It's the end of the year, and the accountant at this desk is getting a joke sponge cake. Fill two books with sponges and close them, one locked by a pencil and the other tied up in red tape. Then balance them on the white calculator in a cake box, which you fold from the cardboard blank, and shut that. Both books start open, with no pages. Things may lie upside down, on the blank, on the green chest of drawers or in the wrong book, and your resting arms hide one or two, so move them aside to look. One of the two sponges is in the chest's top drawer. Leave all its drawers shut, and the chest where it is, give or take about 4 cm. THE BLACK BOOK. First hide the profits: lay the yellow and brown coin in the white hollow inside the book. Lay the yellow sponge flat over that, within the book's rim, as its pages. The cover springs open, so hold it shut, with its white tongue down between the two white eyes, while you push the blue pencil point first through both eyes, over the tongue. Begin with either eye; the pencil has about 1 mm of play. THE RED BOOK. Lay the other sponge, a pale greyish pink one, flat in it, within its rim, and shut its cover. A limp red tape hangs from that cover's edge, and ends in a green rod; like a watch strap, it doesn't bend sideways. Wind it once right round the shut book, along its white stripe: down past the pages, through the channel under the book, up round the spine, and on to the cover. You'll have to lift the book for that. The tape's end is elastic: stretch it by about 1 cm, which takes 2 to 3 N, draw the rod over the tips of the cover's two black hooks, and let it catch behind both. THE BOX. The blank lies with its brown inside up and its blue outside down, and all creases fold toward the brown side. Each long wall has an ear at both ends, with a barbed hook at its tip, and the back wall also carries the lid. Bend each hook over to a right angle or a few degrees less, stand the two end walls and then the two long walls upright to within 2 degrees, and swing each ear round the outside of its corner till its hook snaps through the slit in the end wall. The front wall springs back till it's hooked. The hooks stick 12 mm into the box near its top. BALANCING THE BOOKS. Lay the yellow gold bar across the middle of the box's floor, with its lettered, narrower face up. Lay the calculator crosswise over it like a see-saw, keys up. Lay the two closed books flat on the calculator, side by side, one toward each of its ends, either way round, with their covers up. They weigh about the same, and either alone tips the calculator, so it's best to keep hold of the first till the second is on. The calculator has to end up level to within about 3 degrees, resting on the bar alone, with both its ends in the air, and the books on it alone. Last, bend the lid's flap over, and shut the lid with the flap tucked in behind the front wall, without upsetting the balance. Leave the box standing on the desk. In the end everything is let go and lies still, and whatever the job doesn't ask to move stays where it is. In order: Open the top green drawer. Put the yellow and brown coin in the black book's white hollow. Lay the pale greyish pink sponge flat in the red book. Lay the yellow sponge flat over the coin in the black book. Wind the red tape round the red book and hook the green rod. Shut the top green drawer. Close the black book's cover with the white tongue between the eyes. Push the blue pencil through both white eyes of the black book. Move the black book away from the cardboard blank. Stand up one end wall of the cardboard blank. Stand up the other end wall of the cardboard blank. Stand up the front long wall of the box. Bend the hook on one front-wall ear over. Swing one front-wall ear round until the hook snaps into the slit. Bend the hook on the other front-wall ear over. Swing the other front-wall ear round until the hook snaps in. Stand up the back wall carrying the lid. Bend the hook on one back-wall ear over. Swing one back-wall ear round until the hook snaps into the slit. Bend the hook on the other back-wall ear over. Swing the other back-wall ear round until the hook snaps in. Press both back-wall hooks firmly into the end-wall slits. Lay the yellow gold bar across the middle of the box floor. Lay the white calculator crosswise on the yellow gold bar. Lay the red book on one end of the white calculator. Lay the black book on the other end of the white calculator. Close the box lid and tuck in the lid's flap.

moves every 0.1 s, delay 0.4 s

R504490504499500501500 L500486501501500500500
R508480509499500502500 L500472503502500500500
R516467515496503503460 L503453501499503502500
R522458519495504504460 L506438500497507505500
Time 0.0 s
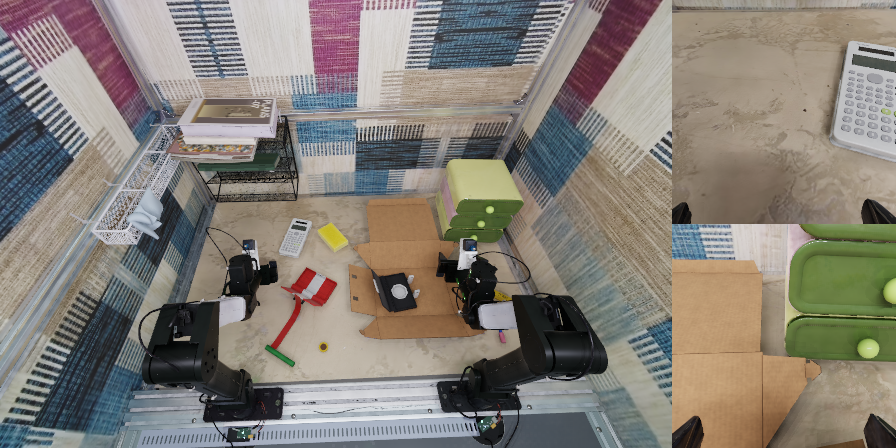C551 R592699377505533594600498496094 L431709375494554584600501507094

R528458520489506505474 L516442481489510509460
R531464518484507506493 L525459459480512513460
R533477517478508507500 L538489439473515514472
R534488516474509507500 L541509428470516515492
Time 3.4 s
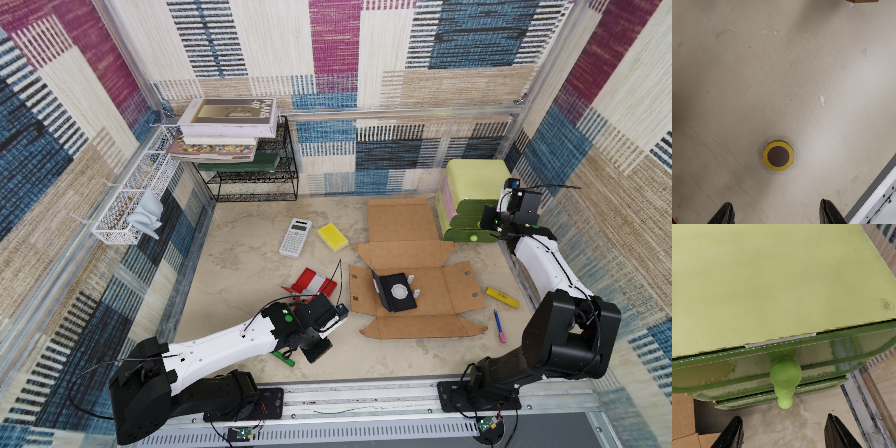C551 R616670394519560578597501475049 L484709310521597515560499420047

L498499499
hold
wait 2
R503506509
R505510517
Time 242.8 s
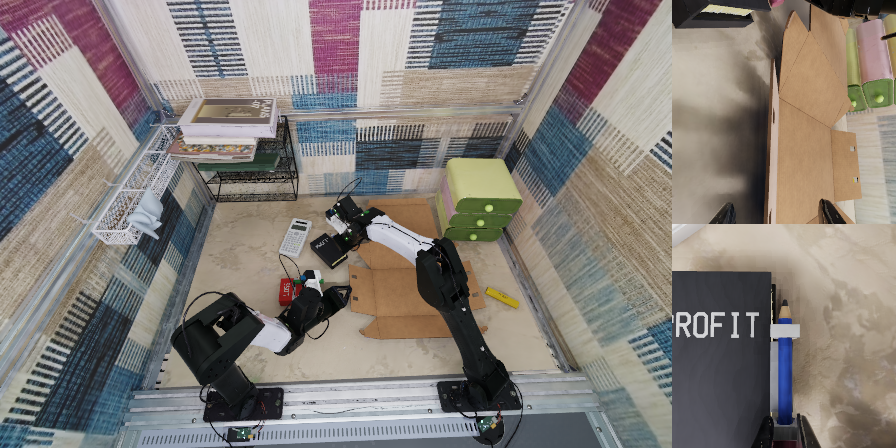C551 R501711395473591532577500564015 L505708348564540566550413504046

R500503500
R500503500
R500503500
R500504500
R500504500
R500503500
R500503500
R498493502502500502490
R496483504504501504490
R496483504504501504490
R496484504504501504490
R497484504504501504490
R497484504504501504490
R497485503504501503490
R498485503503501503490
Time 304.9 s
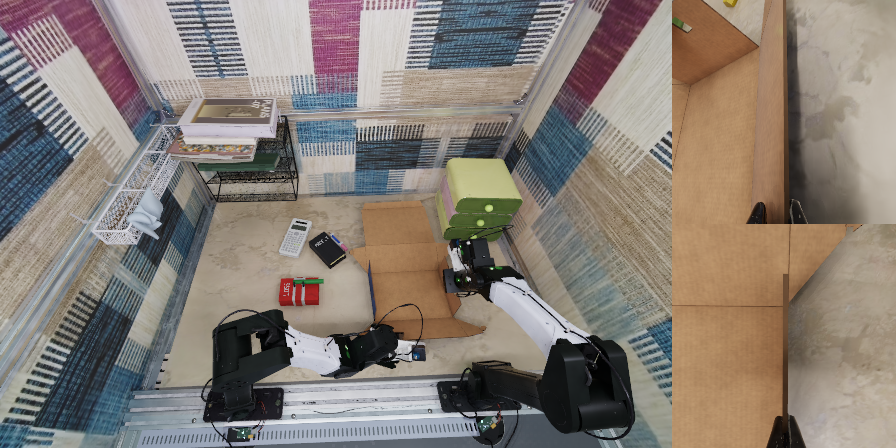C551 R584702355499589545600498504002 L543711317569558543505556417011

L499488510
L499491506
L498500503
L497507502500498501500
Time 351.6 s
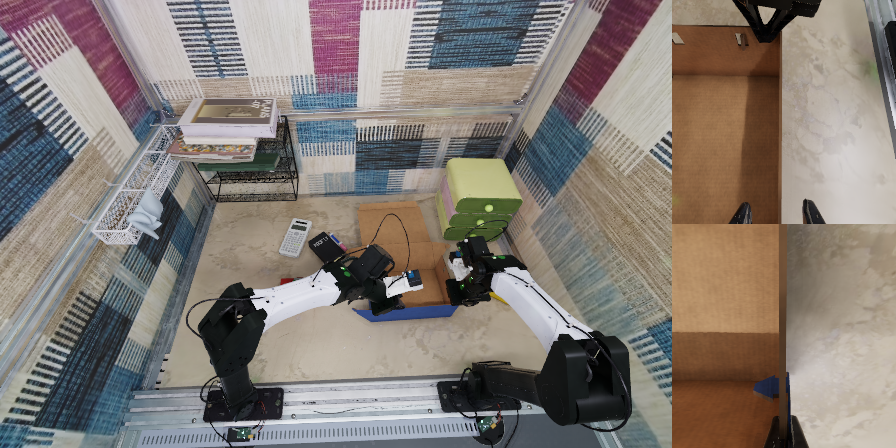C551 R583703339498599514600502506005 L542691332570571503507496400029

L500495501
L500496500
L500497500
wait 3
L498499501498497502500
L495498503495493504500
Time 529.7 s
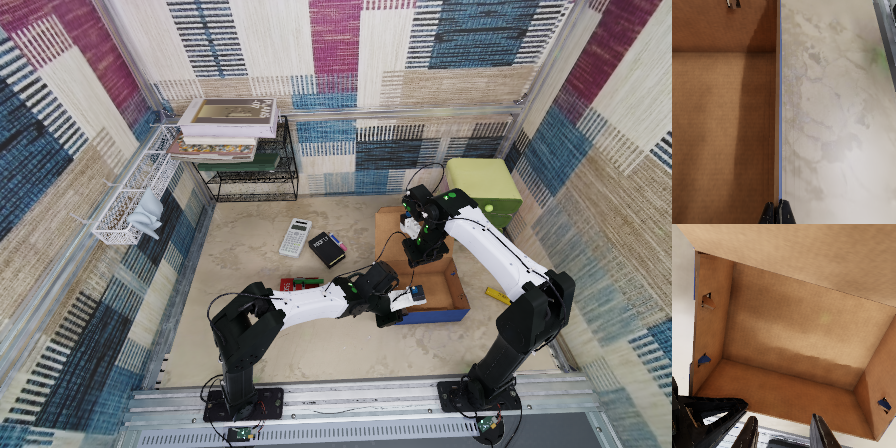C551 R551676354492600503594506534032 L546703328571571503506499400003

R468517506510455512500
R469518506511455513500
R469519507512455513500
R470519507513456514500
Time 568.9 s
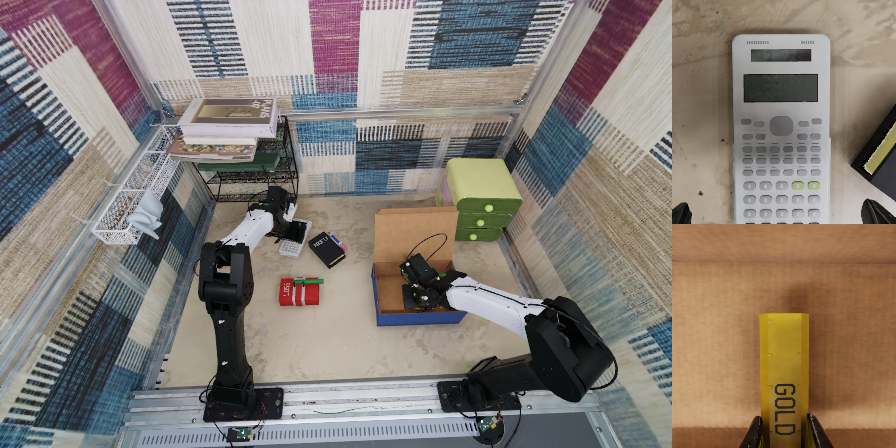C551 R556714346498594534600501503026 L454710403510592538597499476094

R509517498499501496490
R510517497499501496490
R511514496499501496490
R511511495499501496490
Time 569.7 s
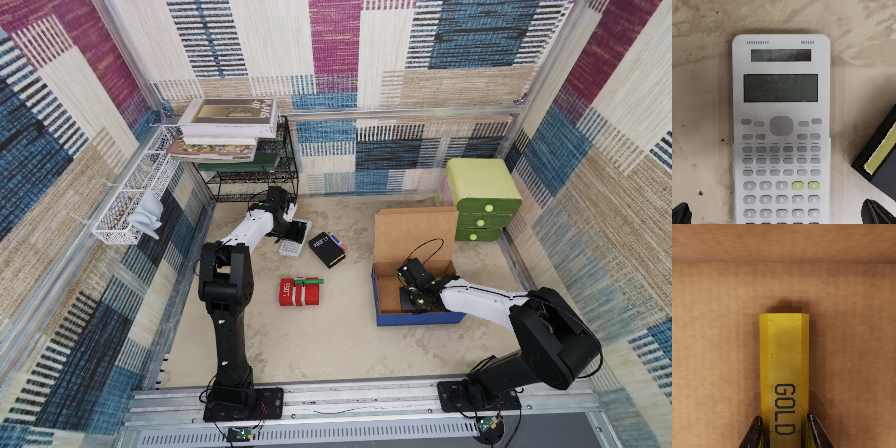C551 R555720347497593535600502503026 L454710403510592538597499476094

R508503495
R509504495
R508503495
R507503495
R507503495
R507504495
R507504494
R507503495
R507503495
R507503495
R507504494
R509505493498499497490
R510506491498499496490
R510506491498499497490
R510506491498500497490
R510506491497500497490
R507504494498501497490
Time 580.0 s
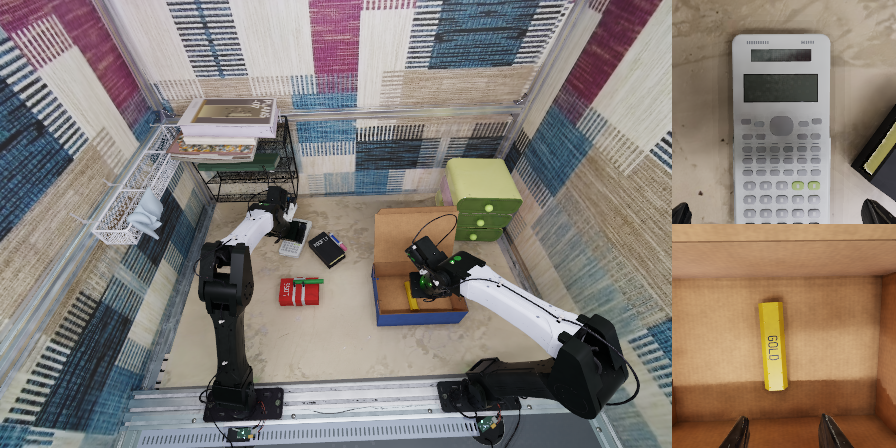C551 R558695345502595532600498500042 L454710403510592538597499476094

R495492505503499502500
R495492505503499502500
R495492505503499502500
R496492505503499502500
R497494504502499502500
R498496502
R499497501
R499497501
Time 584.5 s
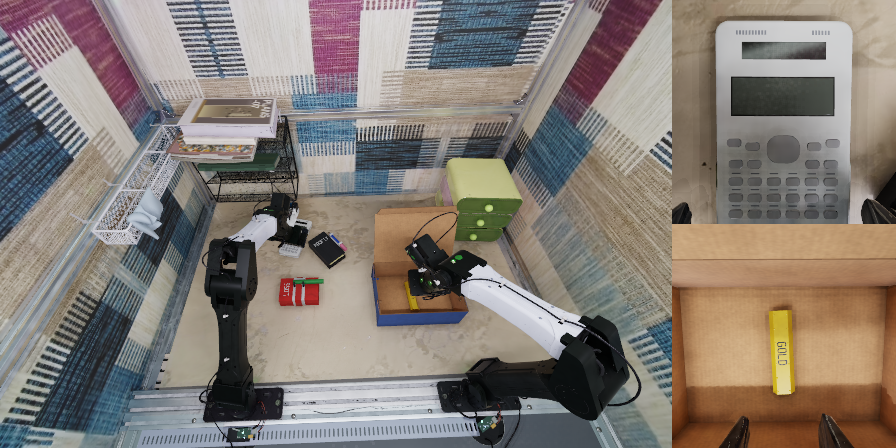C551 R557693346499594534600500501042 L454719405510592538597499477094

L499502499
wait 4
L500511499499500500500
L500519498498500500500
L500522497
L501524497497499500500
L501526498497499500500
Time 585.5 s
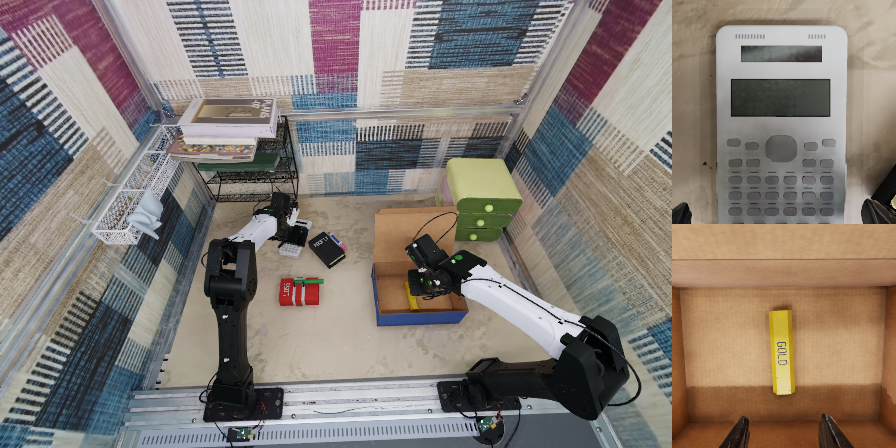C551 R557693346499594534600500501042 L455719405510592539597499476094

L501526498497499501500
L501526497496500501500
L501525496495500501500
L500516498497500500500
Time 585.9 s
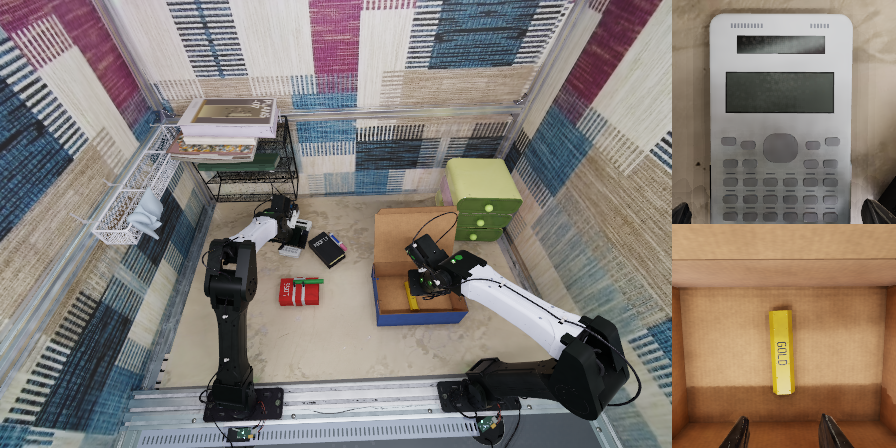C551 R557693346499594534600500501042 L455721405510592539597499477094

L500507500498500500500
L500507500
L500508500
L500507500
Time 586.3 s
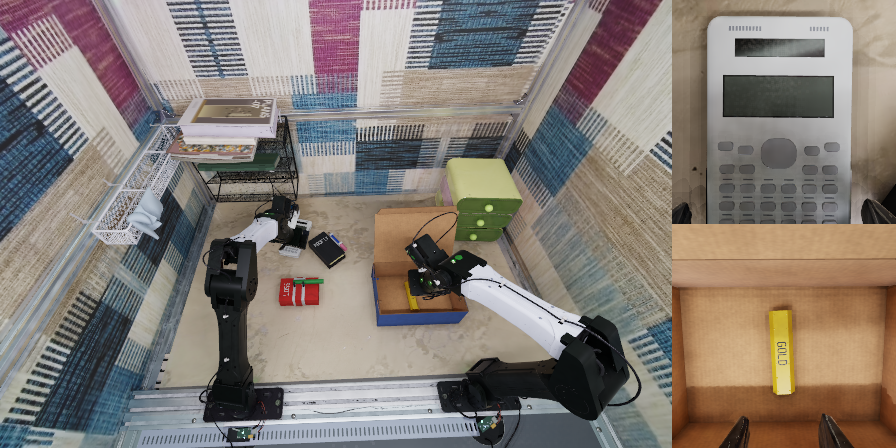C551 R557693346499594534600500501042 L455721405510591540597499477094

L500507500
L500507500
L500508500
L500508500
L500507500
L500507500
L500507500
L500507500
L500507500
L500508499
L500509499
L500509497
L500507498
L500506498
L500505499
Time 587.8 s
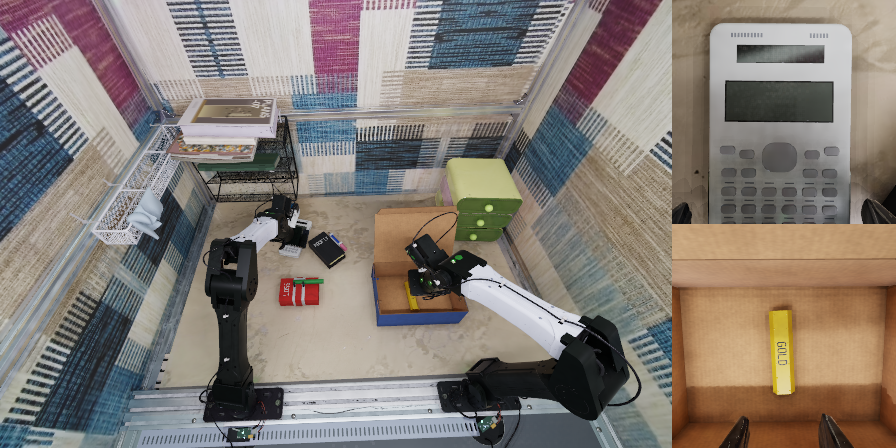C551 R557693346499594534600500501042 L455721406510591540597499477094

L500506499
L499506499
L500506499
L500506498
L499506499
L500506499
L500506498
L500506499
L499509498498501500500
L500512497497501501500
L499514497496501501500
L499512497497501501500
L499509497
L499502499500500500500
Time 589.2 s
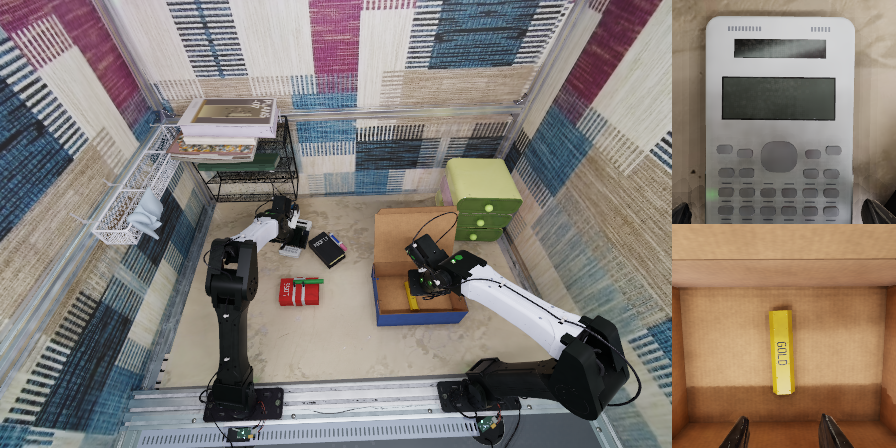C551 R557693346499594534600500501042 L455722405510591539597499477094

L499497500
L499497500
L499498500
L499497500
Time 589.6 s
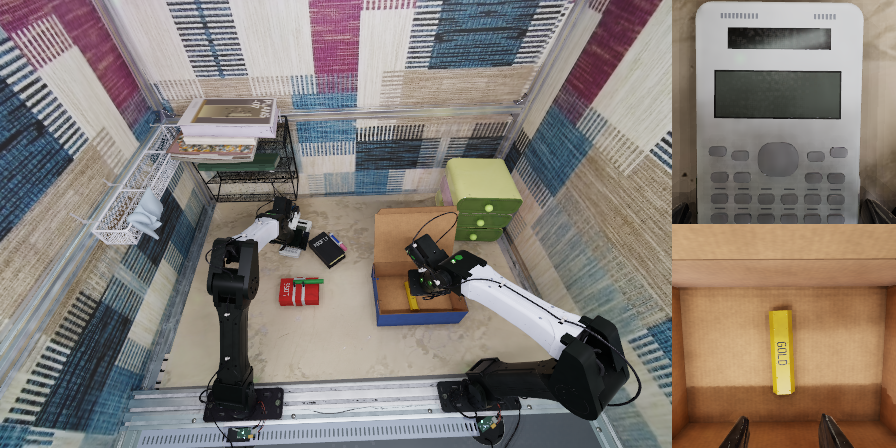C551 R557693346499594534600500501042 L455724405510592538597499477094

L499497500
L499497500
L499497500
L499497500
L499498500
L500498500
L499497501
L499498500
L500498501
L499498501
L500494502502500500500
L500491503503501500500
L500491503503501500500
L500491503503501500500
L500494502
L500497501502500500500
L500498501
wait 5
L500498499
L500498499
L500498500
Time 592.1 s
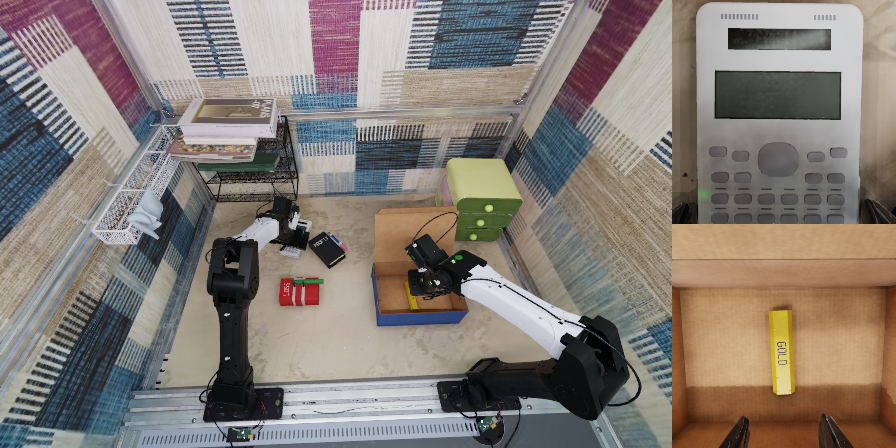C551 R557693346499594534600500501042 L455724405510592538597499477094

L500498500
L500498500
L500498500
L500498500
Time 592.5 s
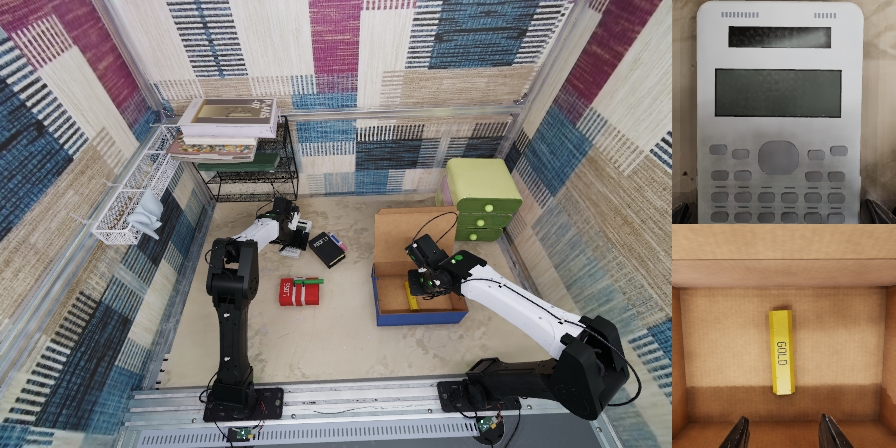C551 R557693346499594534600500501042 L455724405510592539597499477094

L500498500
L500498500500500500460
L500498500500500500460
L500498500499500500460
L500498500500500500460
L500498500500500500460
hold
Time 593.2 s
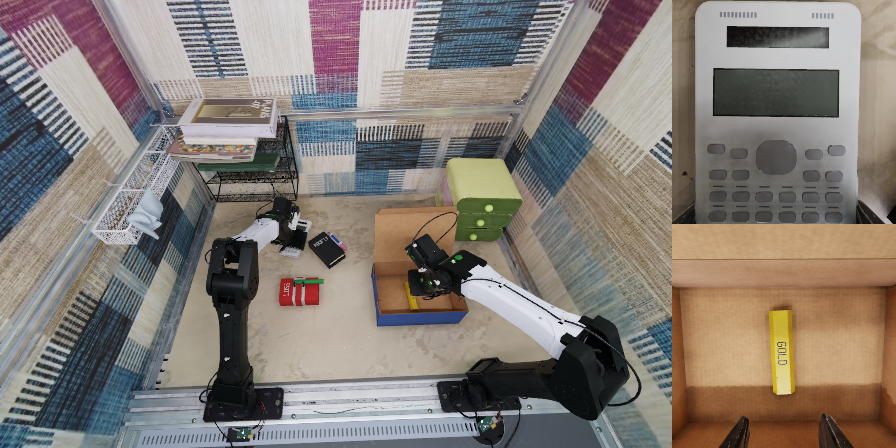C551 R557693346499594534600500501042 L455724405510592539597499477079

hold
hold
hold
hold
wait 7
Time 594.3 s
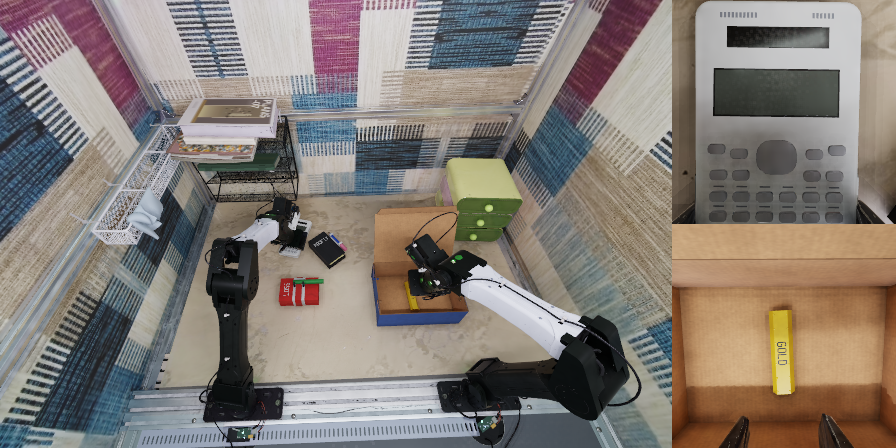C551 R557693346499594534600500501042 L455724405510592538597499477079

hold
R509499495499500500500 L500481503
R518498489498499500500 L500464504503500500490
R531494485498498501540 L501446504503502499490
R540490484498498501540 L502434504503505499490
R548486482498496501532 L504427494501510500490
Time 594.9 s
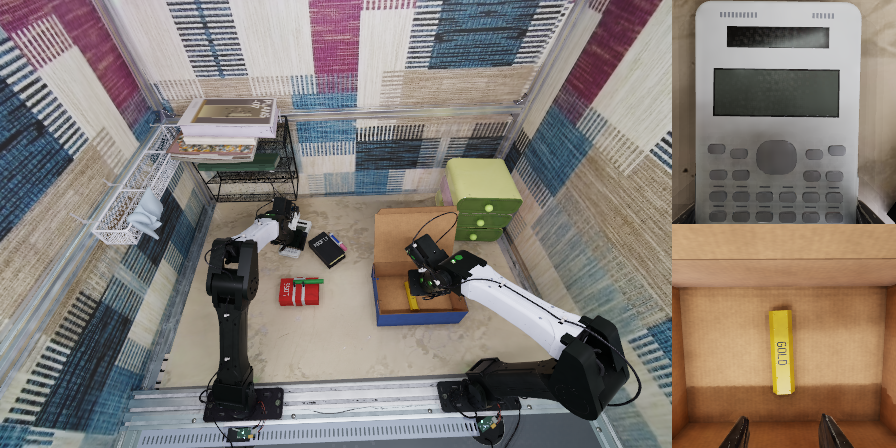C551 R557693346499594534600500502042 L455723404510592538597499477079

R552485480497494501513 L506429481498515500490
R554481480498493500507 L510453451493519501490
R553477482500491500500 L514475429489521502490
R543478484500489501500 L518496418490522502490
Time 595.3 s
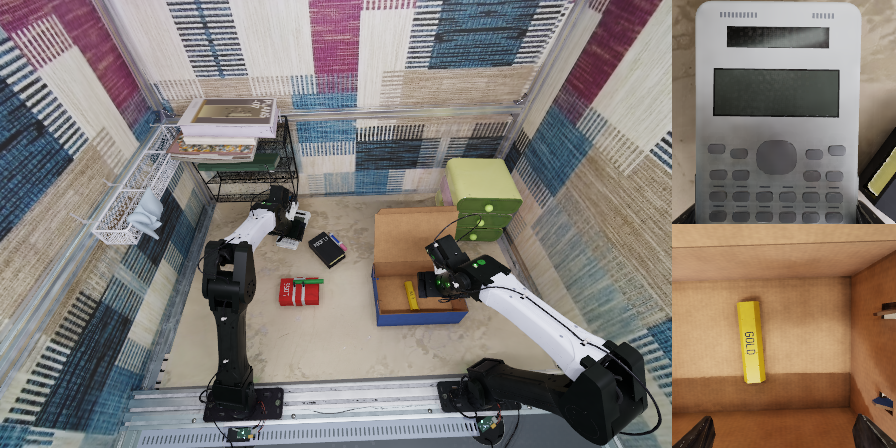C551 R568690343500594535600501498084 L455707406510591541597500476079

R535478489501488501500 L522506420493522501490
R520483493501487502500 L521510425496522500490
R510489496500487502500 L520508429498521499490
R500492500500489503500 L519506431499521498490
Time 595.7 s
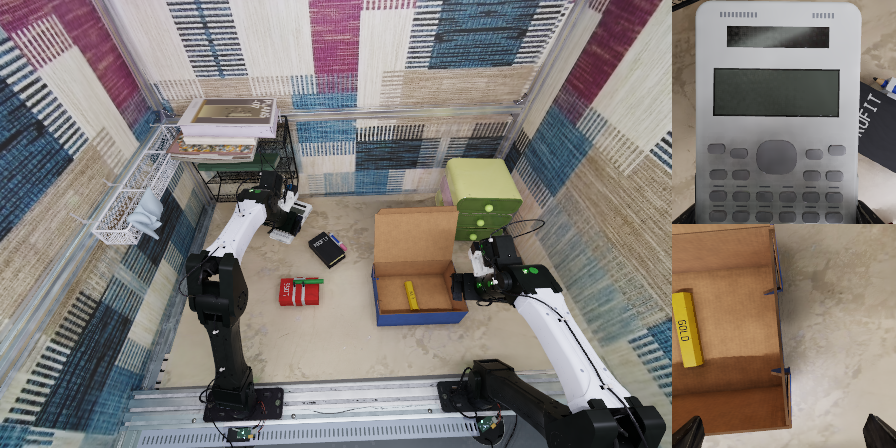C551 R590685337502594535600500493093 L456689393514592538592502461079

R495494503501491503500 L520506429499521498490
R495497505501494502500 L520507427498521498490
R498499506500497501500 L519509424496521498490
R498499506 L527509431495519500490
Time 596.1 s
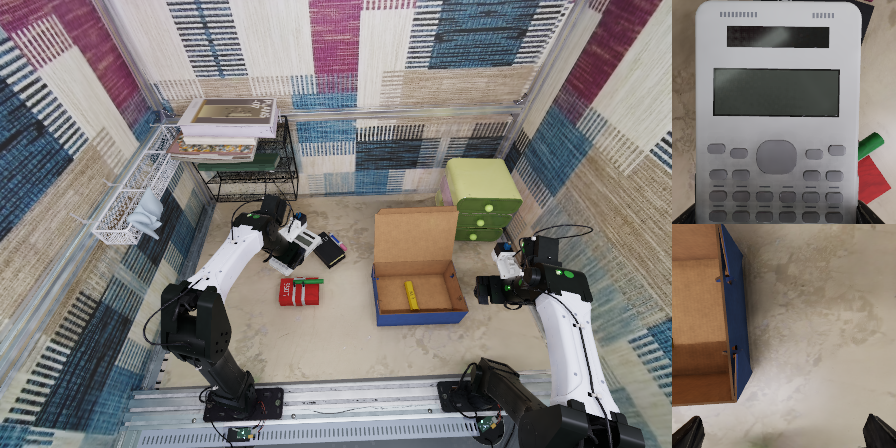C551 R601681334501594535600500497093 L461690366518594527582501443079

R499499506 L534510438495516501490
R499498505 L556509471497516500490
R499498505 L569509499499513500490
R499498505 L578508520499513499490
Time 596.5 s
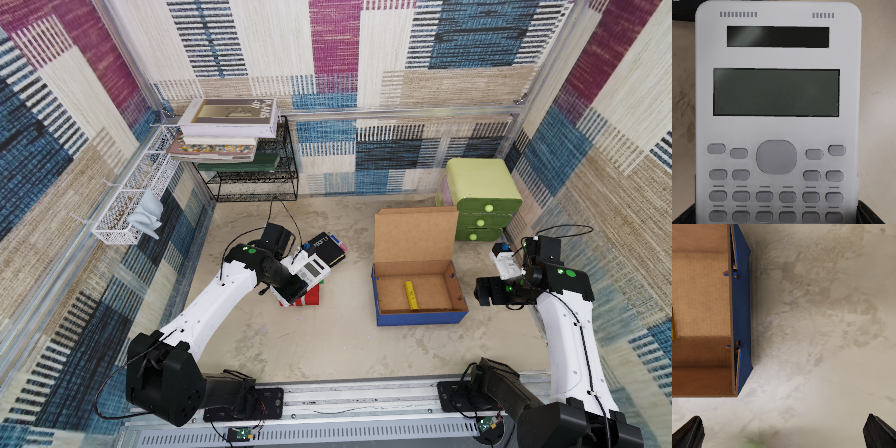C551 R600681334499594534600500502093 L467689342524594524568501427079

R499498505 L585505529500514497490
R499498505 L584504526500515495490
R499498505 L583506519498517494490
R499498505 L580510514497518496490
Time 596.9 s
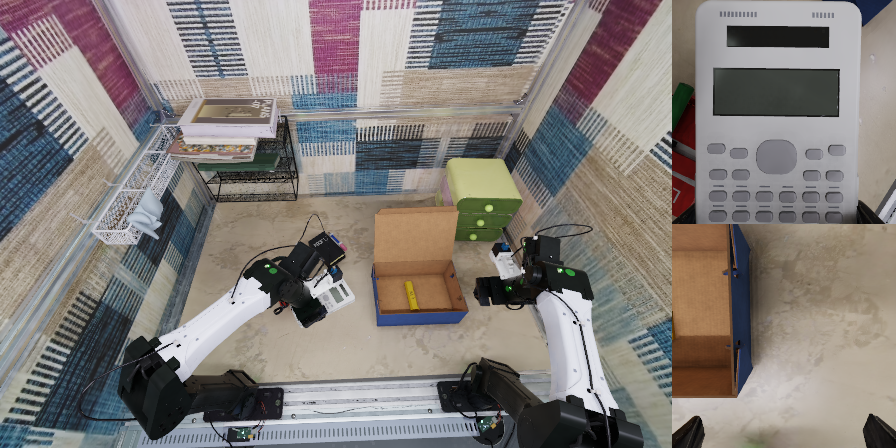C551 R600681334499594534600500502093 L484690330527595515550500413079

R499498505 L578512512496519497490
R499497505 L577514511496520498490
R499497505 L576516510496520499490
R499496505 L566517507496518499490
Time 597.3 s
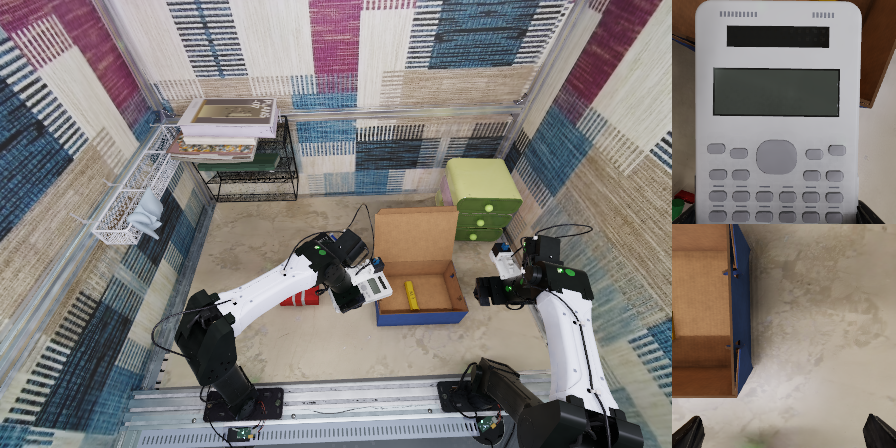C551 R600681334499594534600500502093 L510690338532594512535500407079

R499495504 L556519504495517500490
R499495504 L536520498494513501490
R499495504 L524520496494510502490
R499495504 L510521492494507504490
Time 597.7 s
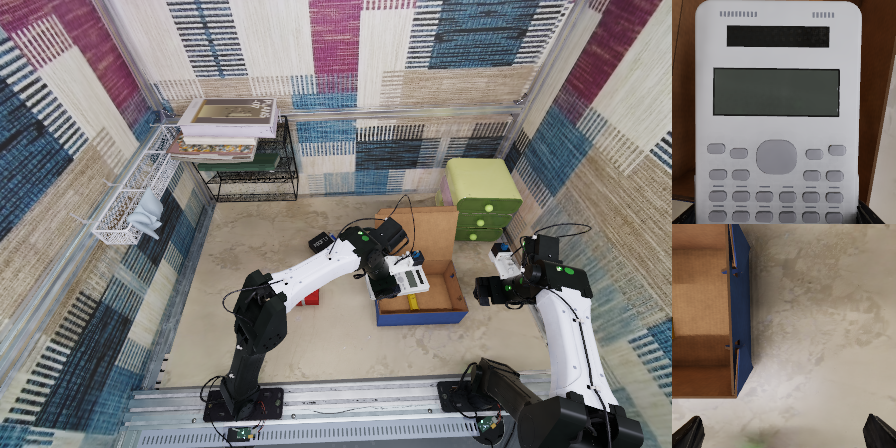C551 R600682334499595532600501502093 L536689346538592508518501402079

R499495504 L506520491494505503490
R499496504 L503515494496503502490
R499498503 L502511499497501501490
L502511499
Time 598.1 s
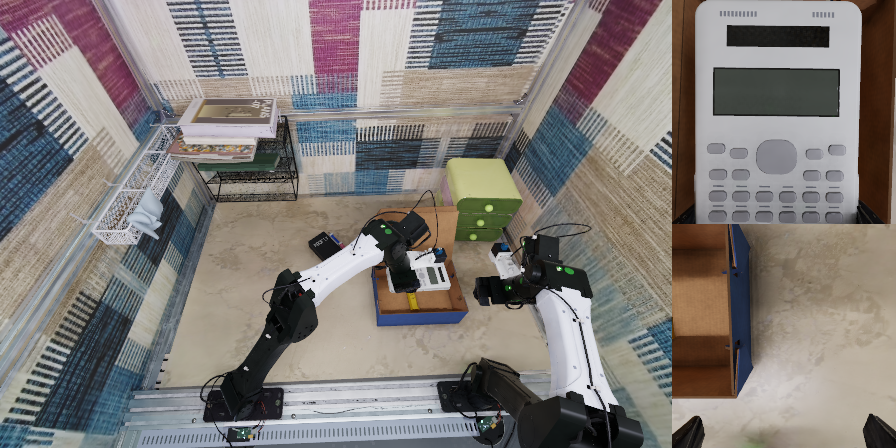C551 R600682334499595533600501502093 L549690349541591504508501400079

L503510499
L503510500
L503510500
L504510500
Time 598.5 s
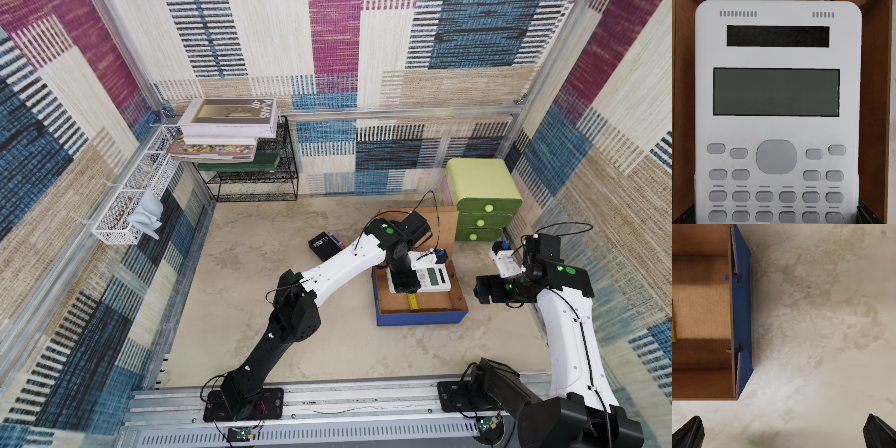C551 R600680335499594534600501502093 L549690348540592503506501400079

L504510500
L504510500
L504511500
L504511500
L504511500
L504511500
L504511500
L504511500
L507517499499501499490
L510524499
L509531498500501498490
L510529499501501497490
L510528500501501496490
L512522502503501494490
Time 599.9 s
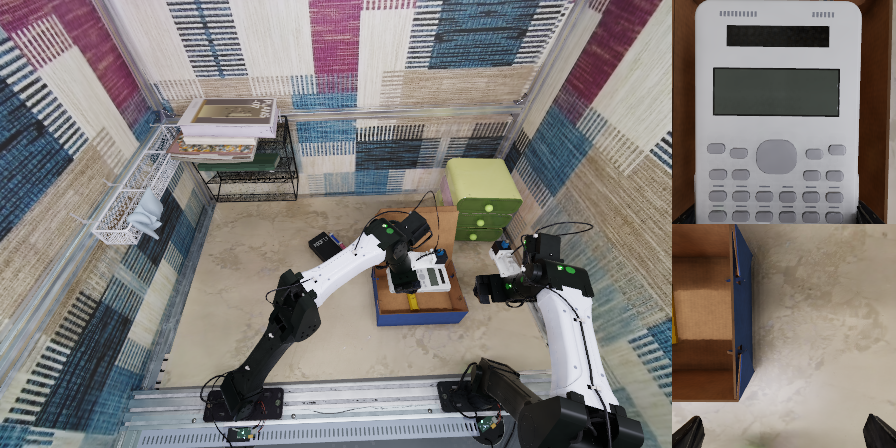C551 R600680335498594534600501503093 L549691348539592503506500400079

L511524503503501494490
L510526502502501495490
L510517503502501495490
L510515503502501495490
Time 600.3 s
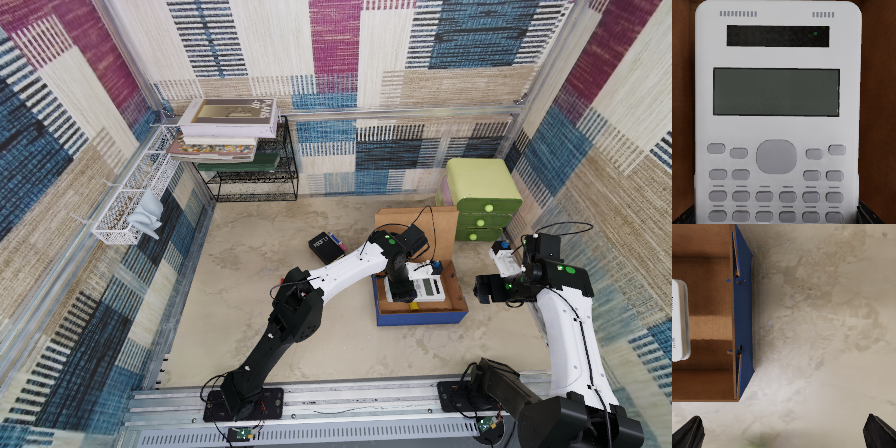C551 R600680335498594534600501503093 L548704347536593500506498400079

L508518502501501497490
L505522499
L504522499
L503523498
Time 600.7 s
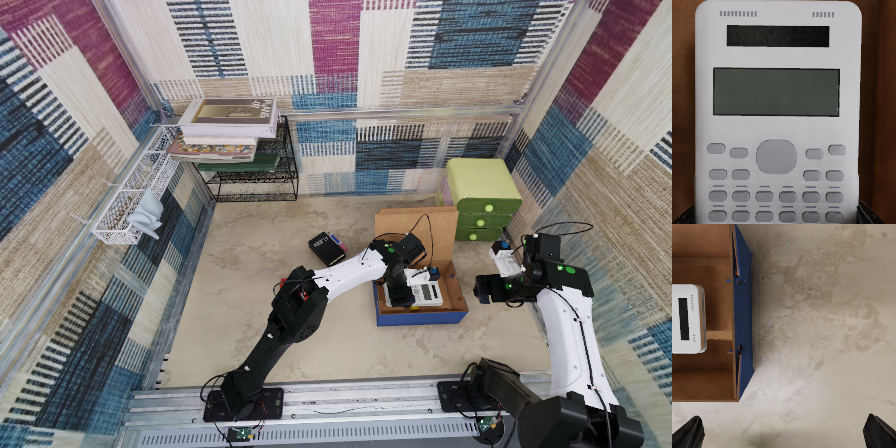C551 R600680335498594534600501503093 L549711347538593501506499400079

L503522498498501500490
L503521498
L503520498
L502520498
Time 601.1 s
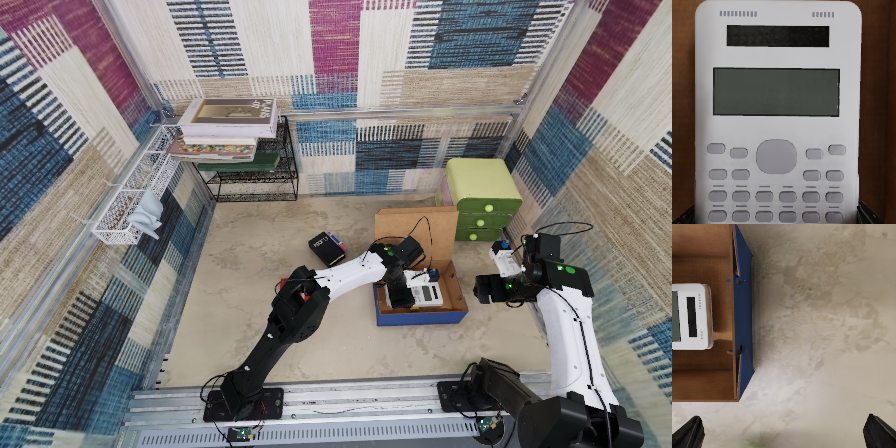C551 R600680335498594534600501503093 L550714348539592502506500400079

L501517497
L501513498
L501513498
L501513498
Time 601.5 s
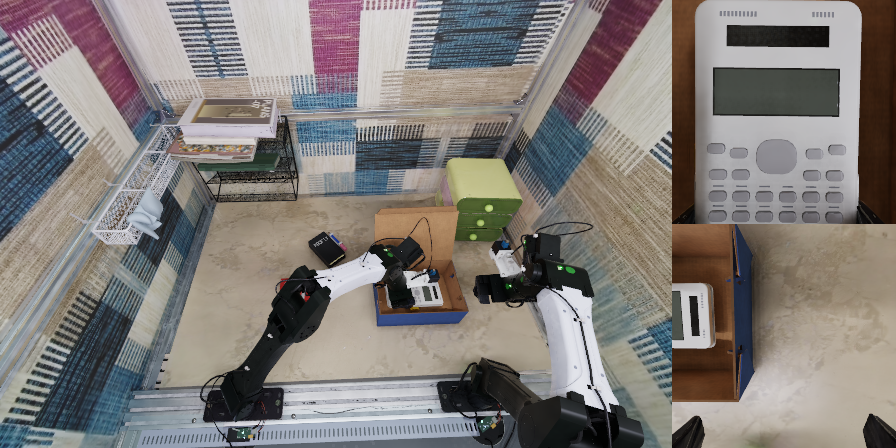C551 R600680335498594534600501503093 L550715348540592503506501400079

L502513498
L502513498
L501513497
L501511497
L501510498
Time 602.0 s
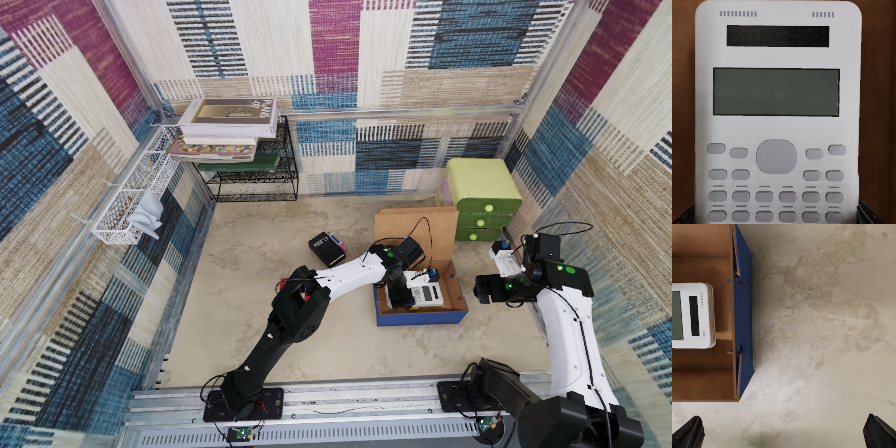C551 R600680335498594534600501503093 L550715348540592503506501400079

L501511497
L501511497
L501511498
L501511498
L501510498
L501510497
L501511498
L501511498
L502514496
L502517496
L502517495
L503520495
L502523495
L502525494
L501527494
L501524494
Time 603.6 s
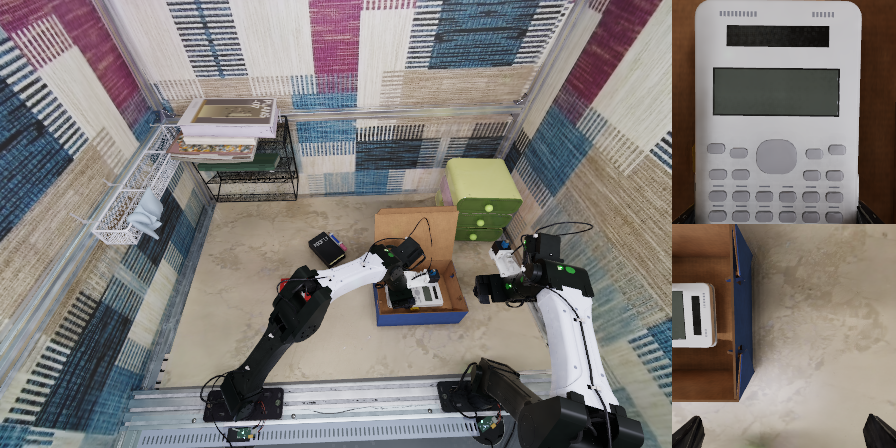C551 R600680335498594534600501503093 L550716348540592503506500400079

L501520494
L501518494
L501517494
L501517494
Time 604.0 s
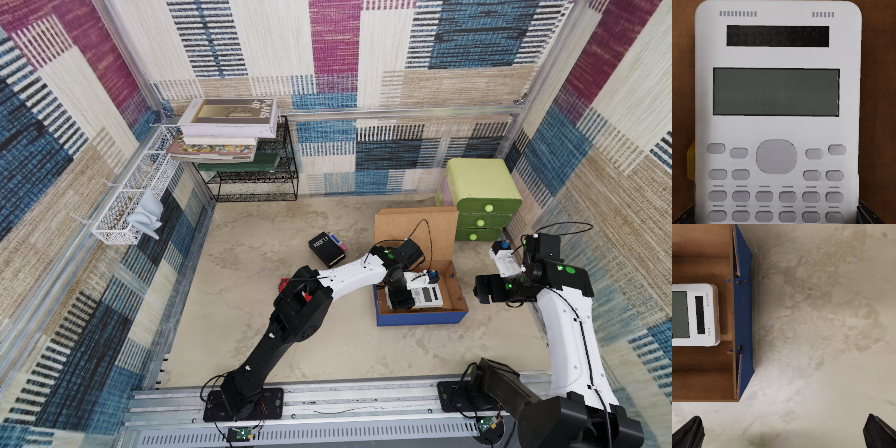C551 R600680335498594534600501503093 L551718349540592503506501400079

L501516494
L501517494
L500515494
L500513494
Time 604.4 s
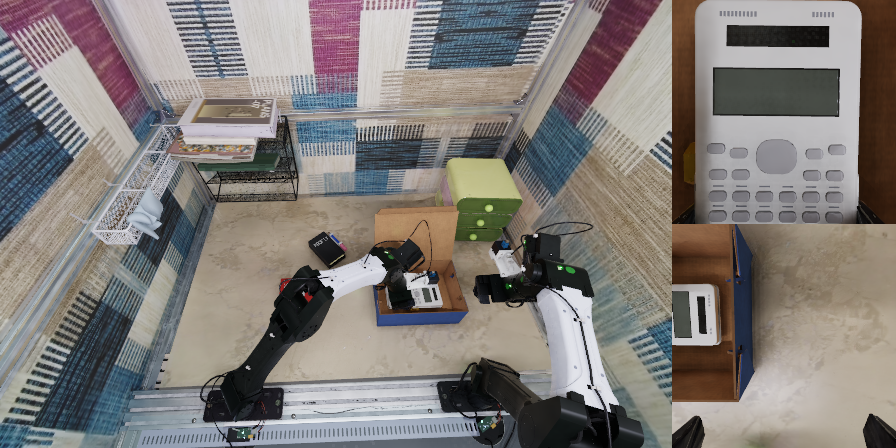C551 R600680335498594534600501503093 L551718349540592503506501400079

L500513494
L500513494
L499513494
L499513494
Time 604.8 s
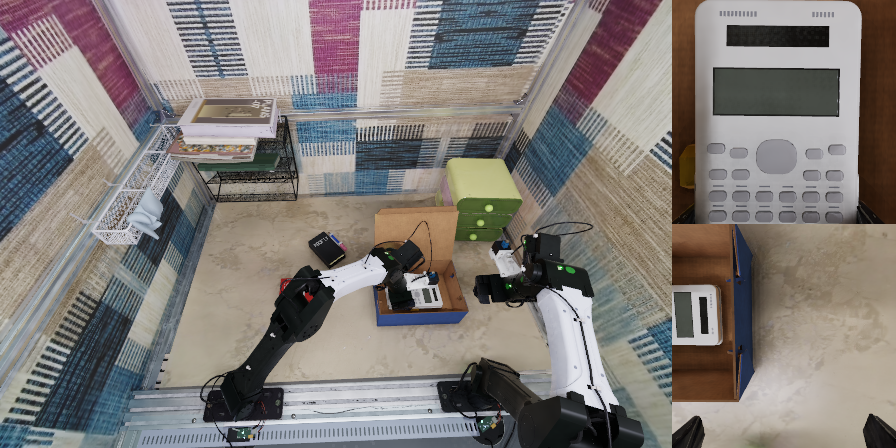C551 R600680335498594534600501503093 L551719349540592503506500400079

L500513494
L499513494
L499513494
L499513494
L499513494
L499513494498501501514
L498513495498501501514
L497512495499500502513
L498509497
L499506498
L498505499
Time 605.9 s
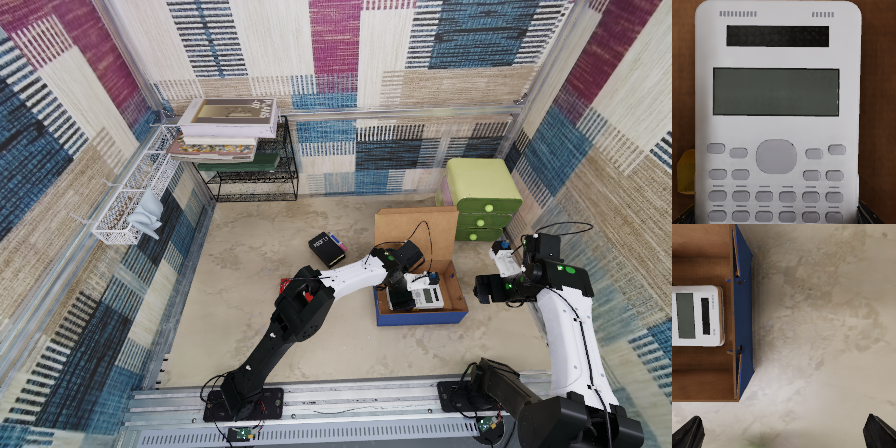C551 R600680335498594534600501503093 L552720348541591502505500400086

L498491501
L498476502500500501500
L498462503
L497452504501500499500
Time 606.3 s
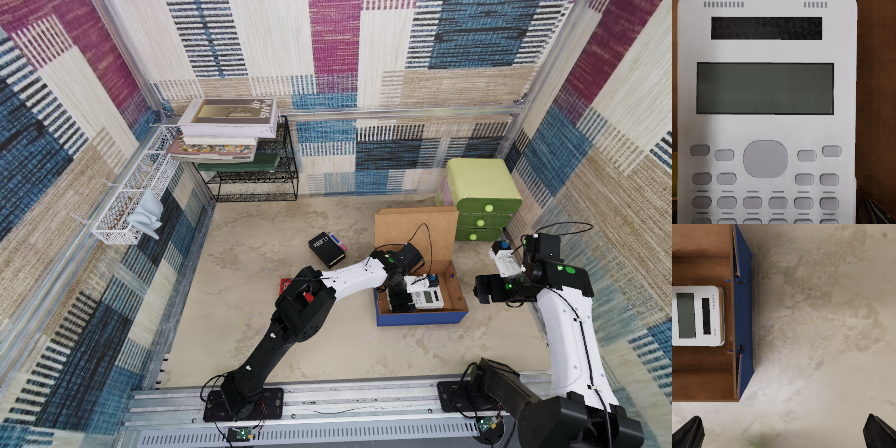C551 R600680335498594534600501503093 L552721347541591502505500400092

L493444502
L488438499
L487436499499500501500
L487440498
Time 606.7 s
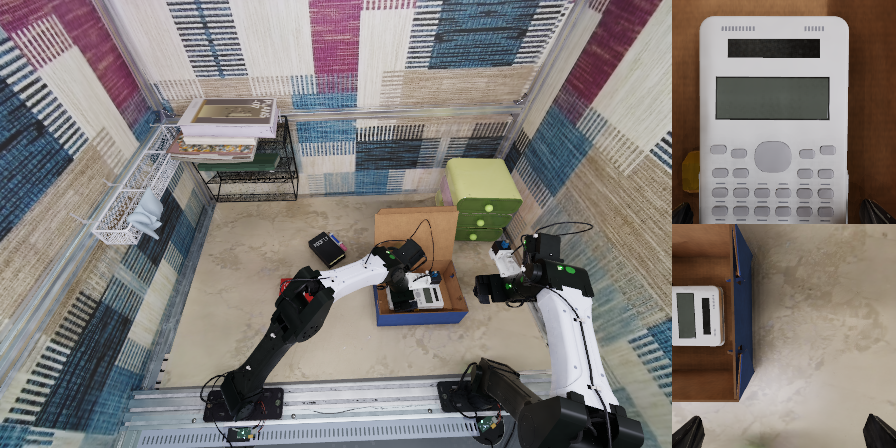C551 R600680335498594534600501503093 L553716348542591502505500400092

L486457496
L485475495498500503500
L487488496498500504500
L492491498
